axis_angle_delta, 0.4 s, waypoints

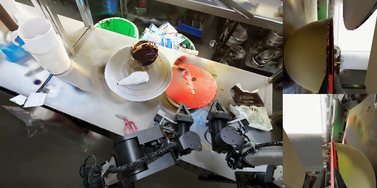R 286 -127 138, 99 -13 -5, -5 -2 -100, 16. L 276 13 126, 99 -12 -5, 5 1 100, 7. Camera 3 190 745, 46 0 -89, 2 -100 1

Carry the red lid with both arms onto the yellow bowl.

right position: -1.8 -5.6 2.3; rotation: -0.20 -0.64 -0.74 3.7; gripper: 2.9
left gripper: 0.3
